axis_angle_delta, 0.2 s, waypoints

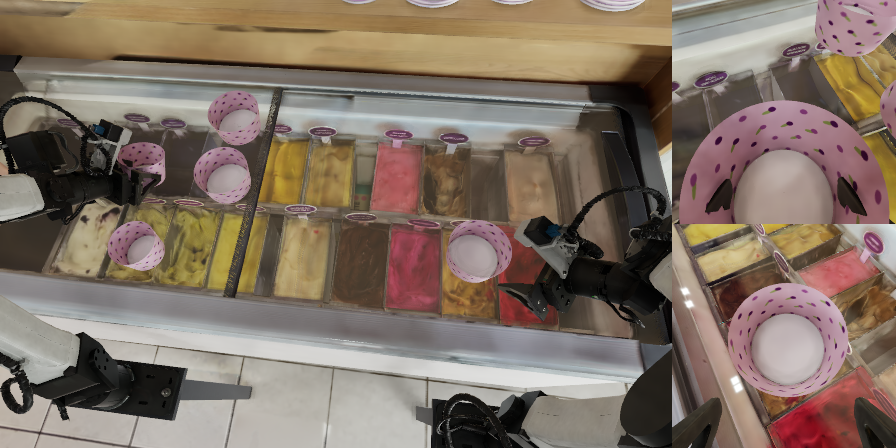R 261 -337 88, 35 61 -71, 86 -50 -1, 94. L 401 395 59, 68 -29 -67, -37 -93 3, 75. Camera 28 -88 730, 40 9 -91, 11 -99 -5

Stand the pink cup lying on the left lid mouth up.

right gripper: 9.4
left position: 0.8 -2.1 0.3; rotation: -0.23 -0.65 -0.73 18.6; gripper: 7.5
